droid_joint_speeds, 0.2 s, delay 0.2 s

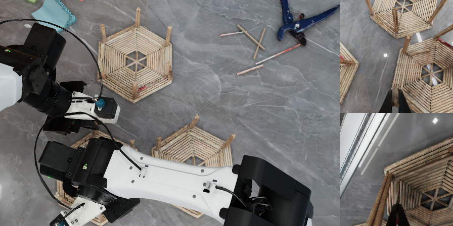R joints 70 120 92 -62 -3 -57, 128 65 43, -6 0 -100, 81 59 -4, 4. L joints -20 102 66 -50 36 84, 274 102 80, -14 -57 -81, -96 26 -2, 10. Camera 0 2 875, 35 -6 -94, -2 -100 5

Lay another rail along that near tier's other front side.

[0.00, 0.12, 0.00, 0.00, -0.01, 0.00, 0.99, 0.00, 0.00, 0.00, 0.00, 0.00, 0.00, 0.93]
